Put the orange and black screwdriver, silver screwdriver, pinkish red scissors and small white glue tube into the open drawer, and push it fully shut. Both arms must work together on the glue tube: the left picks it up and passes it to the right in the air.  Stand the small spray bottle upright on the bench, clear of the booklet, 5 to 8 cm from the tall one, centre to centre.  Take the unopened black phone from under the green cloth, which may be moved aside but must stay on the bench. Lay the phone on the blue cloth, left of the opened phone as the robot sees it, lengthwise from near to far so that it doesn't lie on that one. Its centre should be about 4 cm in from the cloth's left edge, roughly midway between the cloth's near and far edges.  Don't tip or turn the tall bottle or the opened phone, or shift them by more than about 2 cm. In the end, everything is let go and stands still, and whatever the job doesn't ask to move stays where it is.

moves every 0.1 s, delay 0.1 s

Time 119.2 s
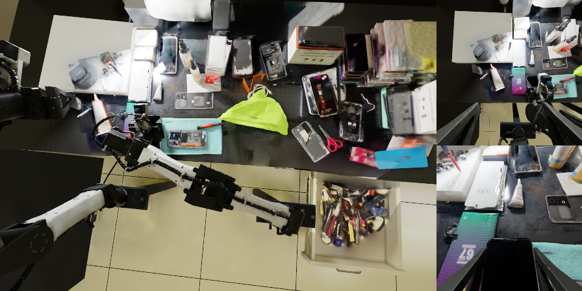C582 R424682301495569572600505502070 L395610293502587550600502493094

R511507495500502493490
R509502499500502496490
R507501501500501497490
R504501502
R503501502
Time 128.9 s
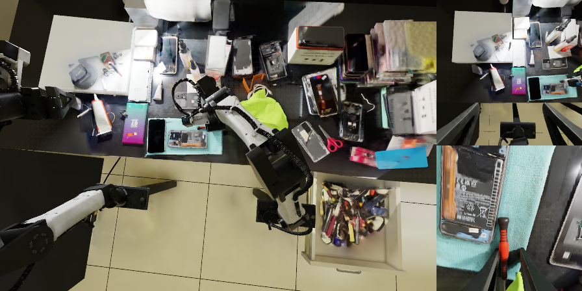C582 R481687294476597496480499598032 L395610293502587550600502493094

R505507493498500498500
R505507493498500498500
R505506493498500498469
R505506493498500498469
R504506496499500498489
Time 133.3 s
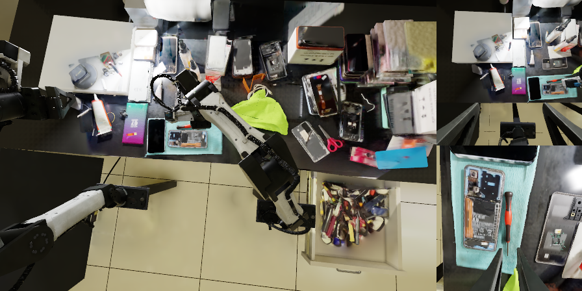C582 R470677294477597496487501599022 L395610293502587550600502493094

R494511500
R496506501
R498502502
hold
hold
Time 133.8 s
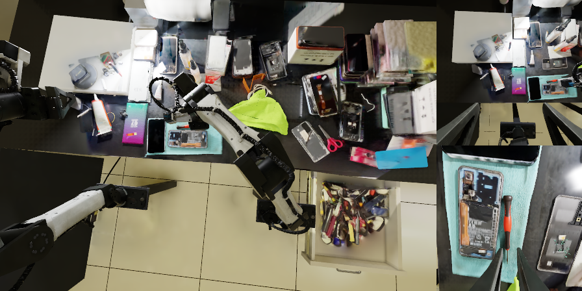C582 R468680294477597496487501599022 L395610293502587550600502493094

hold
hold
R500509500
R499517500500501500500
R499524499
R498528498
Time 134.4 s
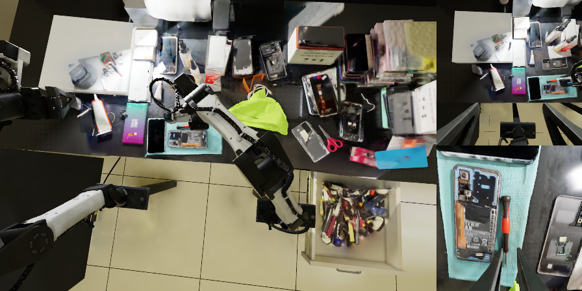C582 R468683294477597496488501599022 L395610293502587550600502493094

R497519499
R497509500
R498506499
R500506498
R500506498
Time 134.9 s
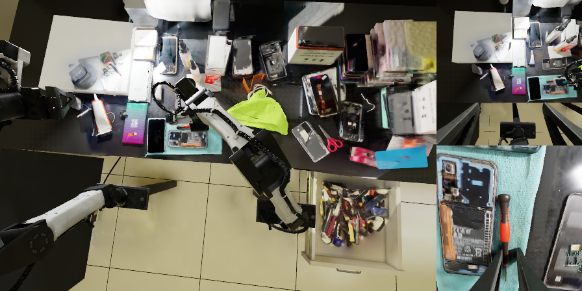C582 R467687294477597497488501599022 L395610293502587550600502493094

R500506498
R500506498
R500506498
R500505498
R500505498
R500505498499501500478
R501505498499500500478
R502505498499500499493
R502505498500500499493
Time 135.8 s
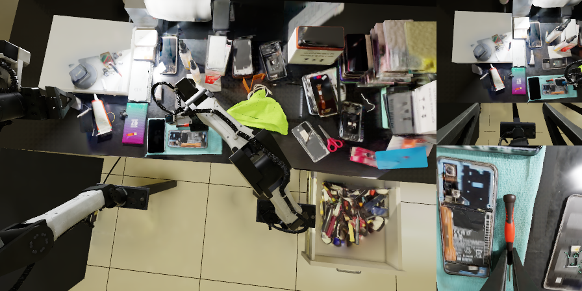C582 R467687294476597497489501599008 L395610293502587550600502493094

R502505498500500499493
R502492498
R502479498
R505466497
R508452497
R516443494
R523435492
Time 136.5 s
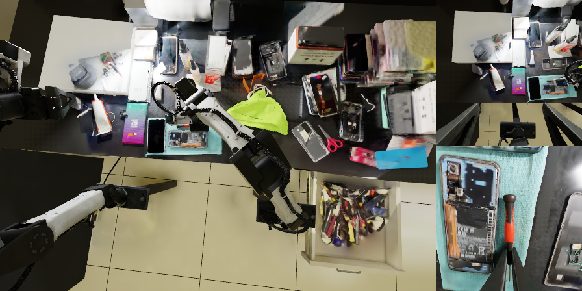C582 R468686293478597495489502599008 L395610293502587550600502493094

R521441494
R516453495
R515470496
R514481496
R513481496
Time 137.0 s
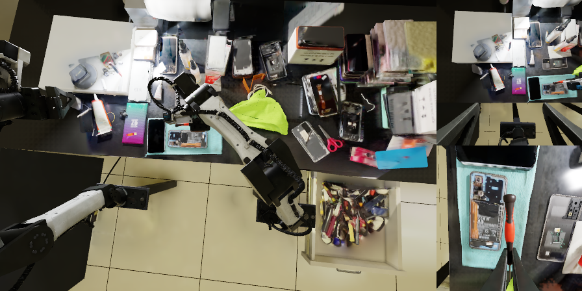C582 R469675292476597498489500599008 L395610293502587550600502493094

R512480498
R510480498
R506482499
R502488499
R499496499
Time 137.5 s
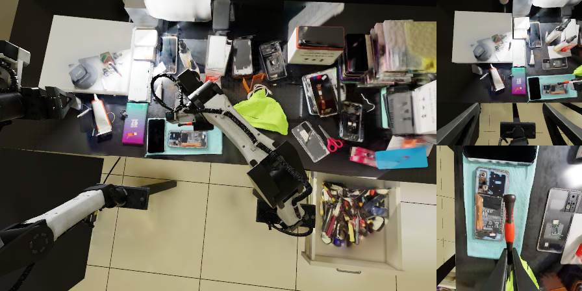C582 R473671291477597497489500599008 L395610293502587550600502493094

hold
R498501501
R497501501
R497501501
R497500501
R498500501
R497500501
R498500501
R498500501
R498500501
R510501498500503501493
R523501496500506500493
R536501492499509500493
R543497494501511501493
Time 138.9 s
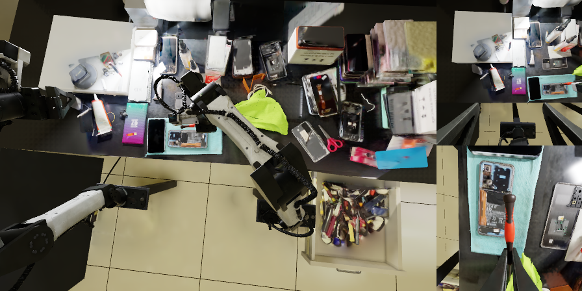C582 R477671289479598495490503599008 L395610293502587550600502493094

R543495496503512503493
R541496496504513503493
R540498495503513503493
R540500495503513502493
R540501495502513502493
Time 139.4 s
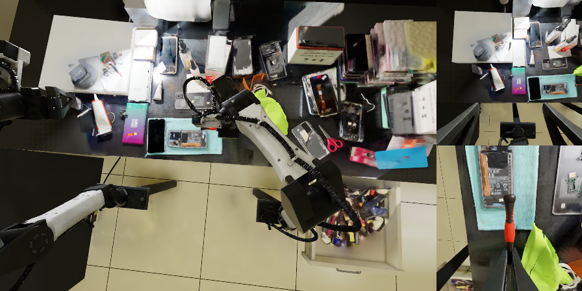C582 R495670285479598498504503600008 L395610293502587550600502493094

R541501495502513502493
R541501494502513502493
R542502493502512501493
R541502492502511501493
R541502491502511501493
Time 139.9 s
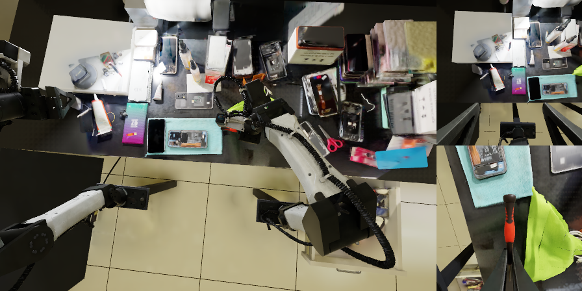C582 R513669283478598502520503598008 L395610293502587550600502493094

R541503490502510501493
R541503490502509501493
R541504490502508501493
R541504489502508501493
R541505488501507501493
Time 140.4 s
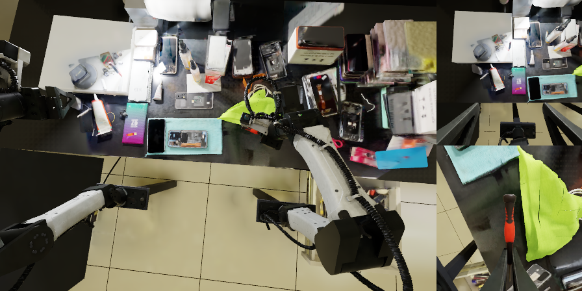C582 R530669280479598507537502593008 L395610293502587550600502493094

R541504487501507501493
R540505486501507501493
R540505484500507501493
R539506483499506501493
R538506482499506501493
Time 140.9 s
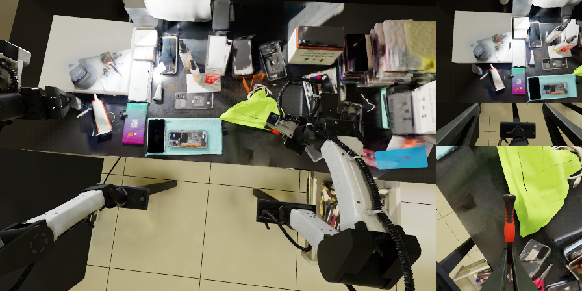C582 R549668279480597513551498586008 L395610293502587550600502493094

R537507479498506501493
R535506477497506502493
R535506476497506502493
R534507476497506503493
R533507475497506503493
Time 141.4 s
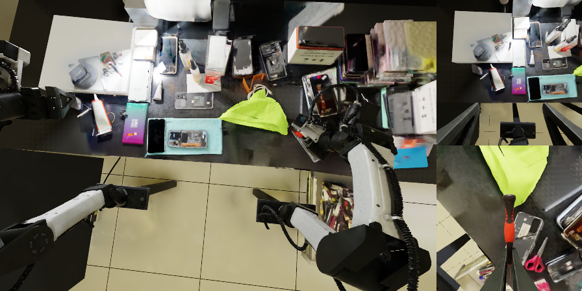C582 R568669275484597517562497578008 L395610293502587550600502493094

R532507475497506503493
R530508474496506503493
R530509474496507504493
R530509474497507504493
R530508474498507503493
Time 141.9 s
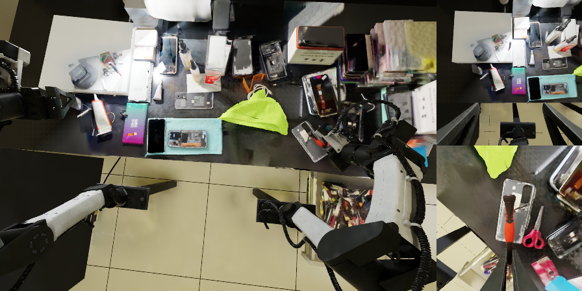C582 R584670267486597519573497568008 L395610293502587550600502493094

R529507473498507503493
R527508473498507504493
R526508471499507504493
R524509469499507504493
R522509467499507504493
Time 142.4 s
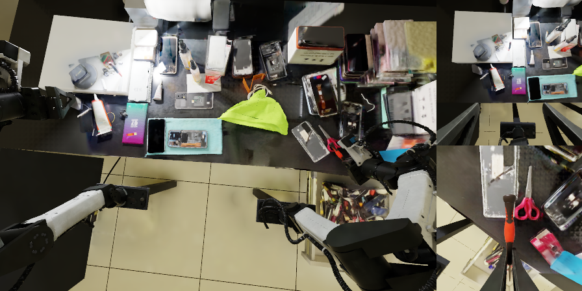C582 R599671256490597521583497556008 L395610293502587550600502493094

R522510467499507504493
R520510466499507504493 L508506506502500500464
R518511465500507504493 L516513513503500500464
R517512465500507504493 L524519520505500500482
R517514465500508504493 L526519526508499500500
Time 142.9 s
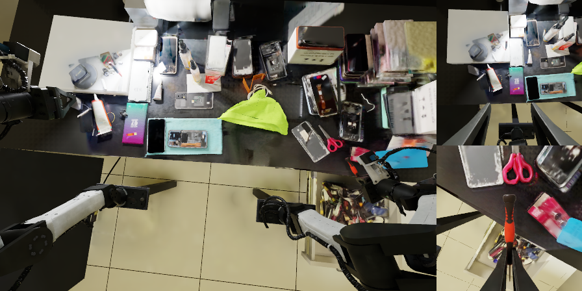C582 R611674242492597522590498543008 L399614294504587548599501490060

R517516466500508503493 L524516530511497500500
R517518467500508503493 L524514532513496500500
R518521467501508501493 L523512533514495500500
R519524468501508500493 L524512534514495499500
R518528468501508500493 L524511535514495499500
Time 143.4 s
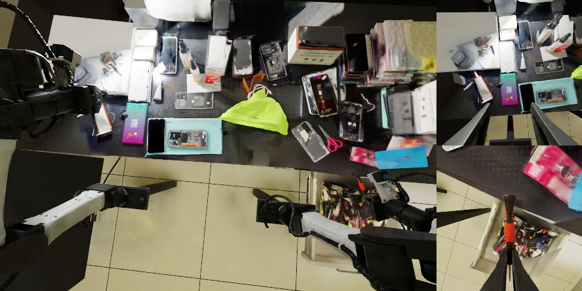C582 R618679228492597523596501529008 L412625301506585552599501486059

R518530469501508500493 L525513536514495499500
R517532470500508499493 L526516537513496499500
R517533471500508499493 L526519537512496499500
R516534471500508499493 L526519537512496499500
R515536471500508499493 L527518537512496499500
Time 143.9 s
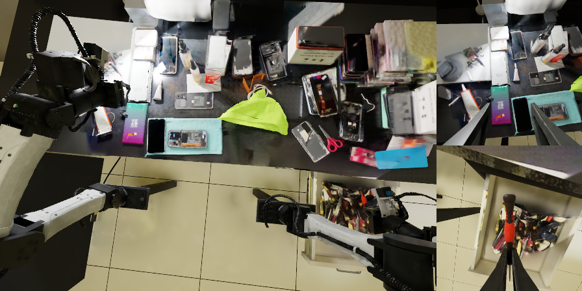C582 R624689215495597524599502516008 L423634311507580560599501486059

R514537470500509499493 L527517537512496499500
R514537471500509499493 L527517537512496498500
R514537471500509499493 L527517536512496498500
R514537471500509499493 L528518535513496498500
R513537470500509499493 L529518535513496498500
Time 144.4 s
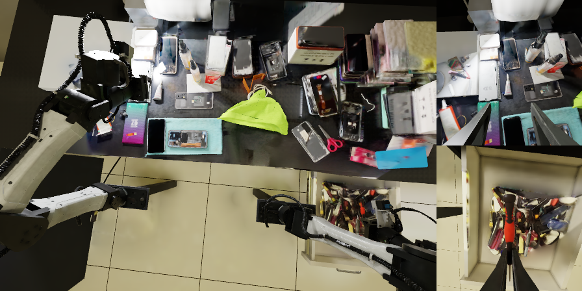C582 R630702204498597524600502502008 L435644321508575566599502485059

R512538470500510499493 L529518534512496498500
R511538471500510499493 L529517534512496498500
R510538472500510500493 L528517534512496498500
R510538472501510500493 L529516534513497498500
R509539472501511501493 L529514535513497497500
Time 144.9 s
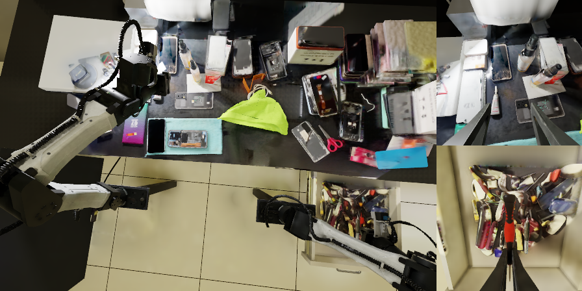C582 R636715192503597524600500490008 L447655330509570571599503485059

R507540474501512501493 L528512538514497497500
R505541478501512502493 L527509540514497496500
R501531487501510502493 L520497534514497496500
R500529492501507502493 L516493534512497496500
R498526494502505502493 L514493533511497496500
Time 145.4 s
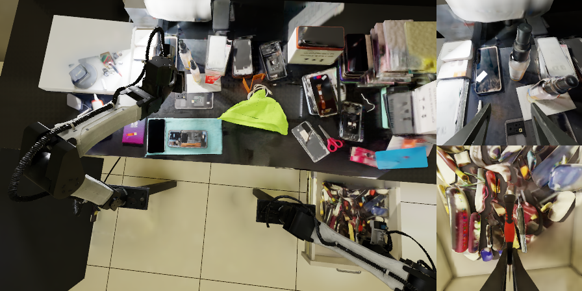C582 R640726182506597523598499480008 L455666339509565575599503485059

R498528494502504502493 L513497534509497497500
R495525496502504502493 L509500526507497498500
R493523499502503502493 L505500522506497499500
R494521501502502502493 L504497521506497499500
R495521501502502502493 L504496522506497498500
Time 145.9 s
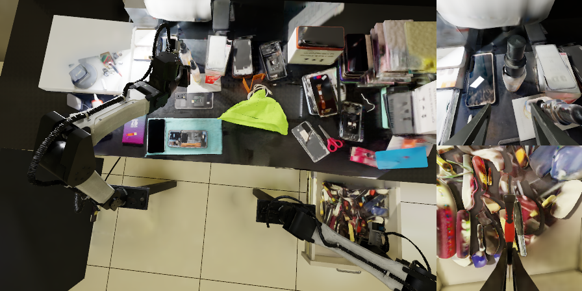C582 R642732179507597522597498478008 L459669346511563577599502485059

R494520501502502502493 L504497521506498499500
R492519501502502503493 L503498520506498499500
R492519501502502503493 L502499519505498499500
R492520501502502502493 L501499520505498499500
R491519502502502503493 L500497519505498499500
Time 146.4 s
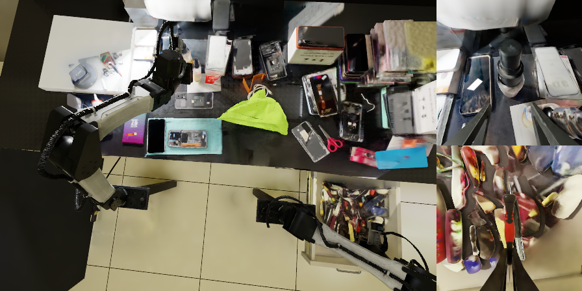C582 R643735178507597522597498477008 L461671349511562578599502485059

R490516503502502503493 L499496516505498499500
R490514503502502503493 L498495514505498499500
R490512503502502502493 L498494513505498499500
R490512503502502502493 L498494513505498499500
R490512503502502503493 L498495513505498499500
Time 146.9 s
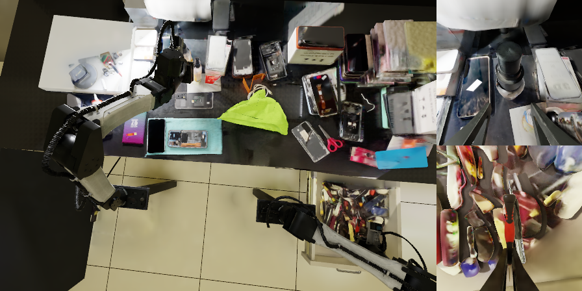C582 R643737178507597522597498477008 L462671350511561578599501485059

R490511504502501503493 L498495511504498499500
R491508503501501503493 L498496508503498500500
R492507502 L499497504
R493505501 L499498502
R496501500
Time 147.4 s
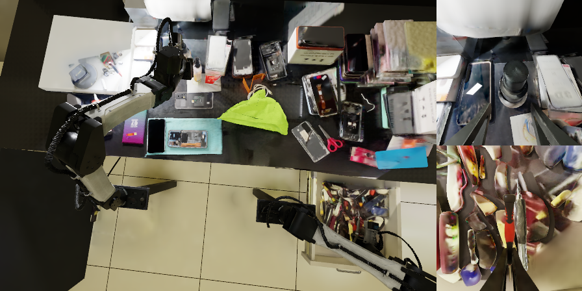C582 R642740179506597525597500476008 L462670353510558581599501487059

R498499499
R499498500
R499498500
R500498500
R501497500
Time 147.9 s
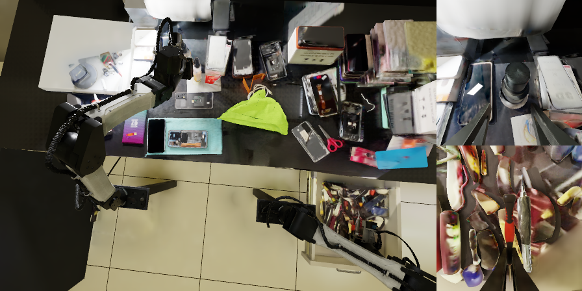C582 R641740179505597524597501476008 L461669354509558581599501488059

R502497500
R502497500
R502497500
R502497499
R502497499 L499502497
R502497499 L498501495
R502497500 L496502492
R502498500 L495501490
R502498499 L493502488
R502498499 L492500487
R502498499 L492494488
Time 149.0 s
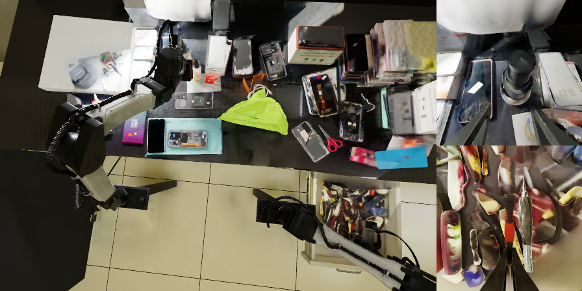C582 R640740179504597524597502476008 L460672352509559580599502488059

R502498500 L492489488
R502498500 L492483489503501498500
R501498499 L492480489504501498500
R501498499 L492480490504500497500
R501498499 L492482489504500497500
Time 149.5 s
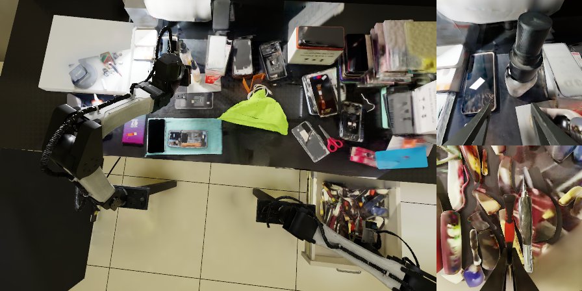C582 R640740179504597524597502476008 L458674349508561579599503487059

R502498500 L492484487503500497500
R501498500 L492484486503500498500
R501498500 L494483478503500498500
L496482471503500497500
L498483464503500497500
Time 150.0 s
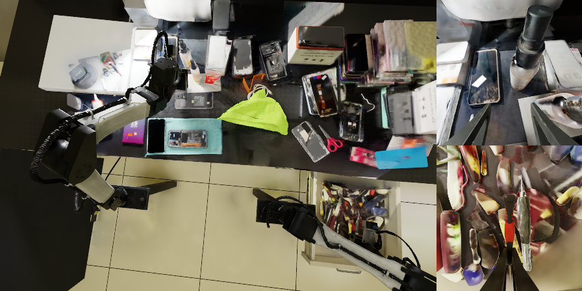C582 R641740179505597523597501476008 L455673344508561579599504487059

L502483463504500497500
L513485467504500496500
L520487473504499496500
L524489484503498496500
L522490490502497496500
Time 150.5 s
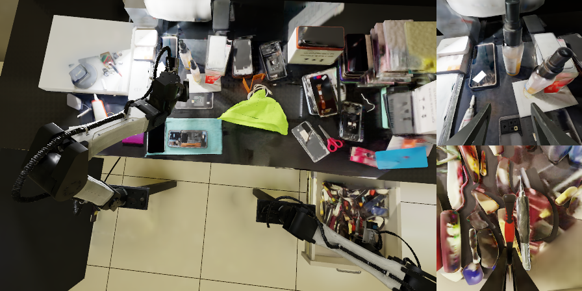C582 R641740178505597523597501476008 L459672333509560580599505485059

L518491496502497496500
L512494499501497497500
L509502497499497499500
L508506495498498500500
L510505494
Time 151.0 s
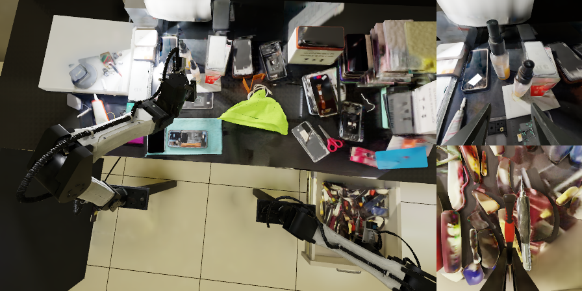C582 R641740179505597524597501476008 L465668333510556582599503486059

L510504494
L509505494497498500500
L508506494497498500500
L506507493497498500500
L503506492497499500500
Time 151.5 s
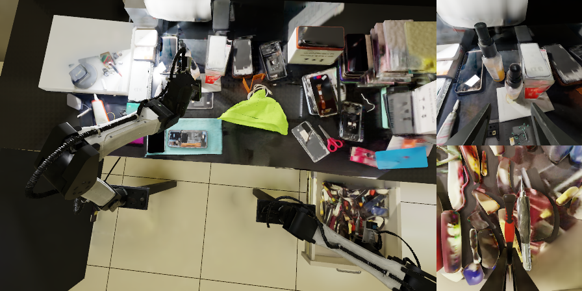C582 R641740179505597524597501476008 L469668334510556583599502486059

L501506492497499500500
L500505493497499500500
L500505493497499500500
L500505493497499500500
L500505493497499501500
L500504494
L500503495
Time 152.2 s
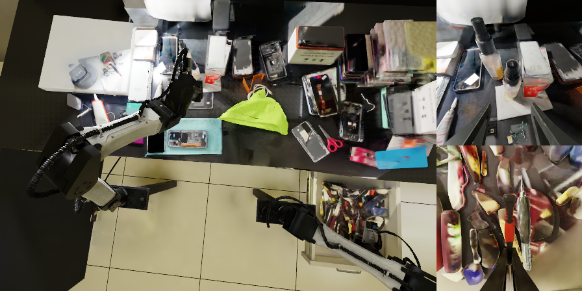C582 R641740179505597524597501476008 L470669333510557582599502487059

L500501498
hold
hold
hold
hold
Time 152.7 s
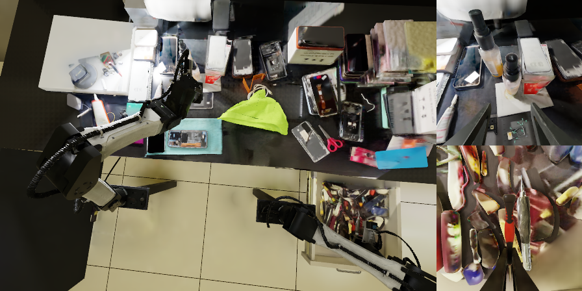C582 R641740179505597524597501476008 L470670332509558581599502488059

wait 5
R500500500500500500516 L502500508
R500500500500500500516 L503501516
R500500500500500500512 L504503523
L503508524
L499511524
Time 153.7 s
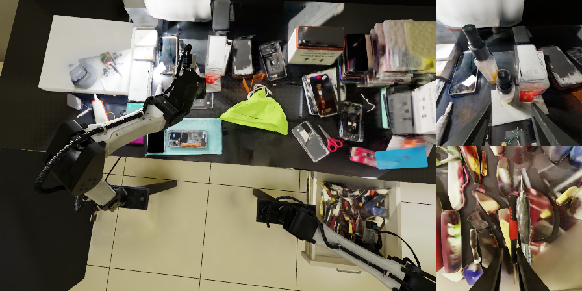C582 R641740179505597524597501476022 L473668336510556582599501488059

L498511524497501502500
R500488500500498500500 L498510516497502502500
R500475500500496500500 L498509508497503501500
R499462501499494500500 L497510501497503501500
R498454503499492500500 L497510500497503501500
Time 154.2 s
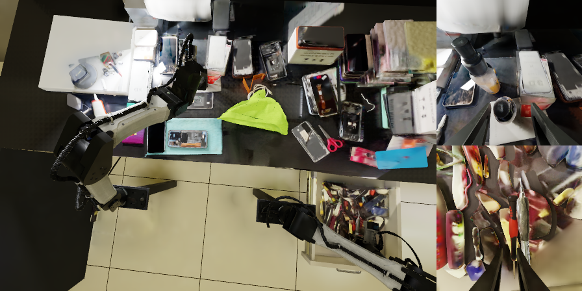C582 R641737178505597523597501476022 L474669343508555583599501490059

R493456511499490501500 L497510500497503502500
R487461519499489503500 L497510500497503502500
R481468529499488505500 L496509500497502501500
R480472534499488505500 L497508500497502501500
R480473534498488504500 L498506499
